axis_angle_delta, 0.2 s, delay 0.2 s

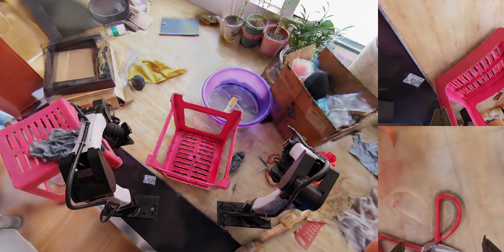R 191 -420 90, -22 -20 -95, -67 74 0, 74. L 260 272 200, 4 -38 -92, 61 -72 32, 0. Camera -25 16 1001, 43 1 -90, 7 -100 2

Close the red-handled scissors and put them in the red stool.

right position: 0.4 0.9 -1.2; rotation: 0.44 -0.52 -0.73 3.3; gripper: 7.5
